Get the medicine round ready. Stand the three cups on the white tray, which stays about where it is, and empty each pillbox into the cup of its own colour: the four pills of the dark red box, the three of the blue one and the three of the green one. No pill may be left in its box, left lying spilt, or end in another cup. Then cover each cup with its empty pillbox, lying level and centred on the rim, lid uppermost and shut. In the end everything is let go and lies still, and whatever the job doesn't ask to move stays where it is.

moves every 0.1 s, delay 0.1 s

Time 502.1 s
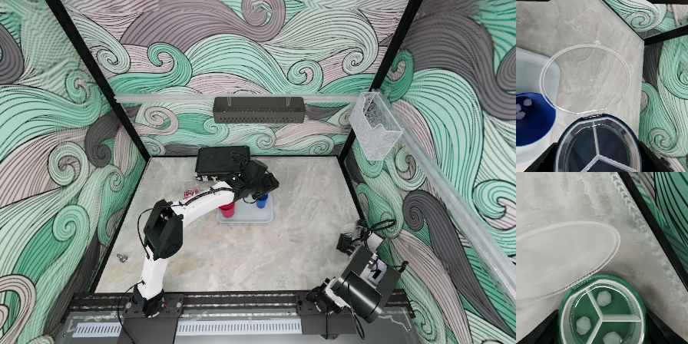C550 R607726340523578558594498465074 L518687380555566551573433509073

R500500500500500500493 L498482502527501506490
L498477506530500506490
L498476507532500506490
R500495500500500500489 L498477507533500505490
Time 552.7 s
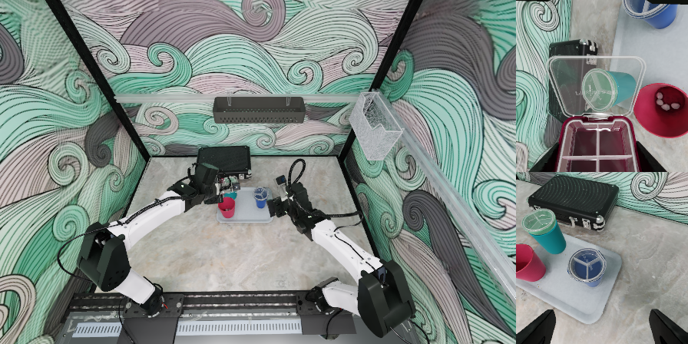C550 R524684371468560573591498541088 L461680381518573566516564425068

L495513497496499501490
L494513497496499501490
L495513497497499501490
L496512497497499501490
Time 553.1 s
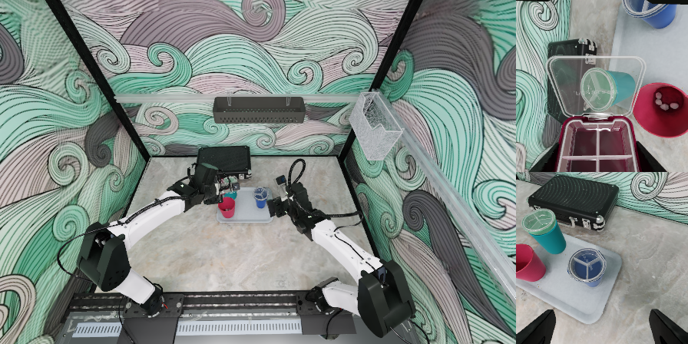C550 R524684371468560573591498541088 L460682381518574565516562424068

L498508498
L500502500
hold
hold
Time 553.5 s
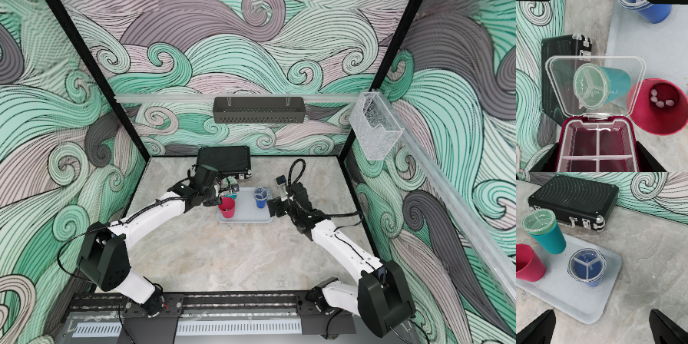C550 R524684371468560573591498541088 L459683380518575563517561423068

L500500501501500498490
L501498501502500495490
L502494502504499489490
L503486504507499483490
L506476506510498477490
L509469509513498473490
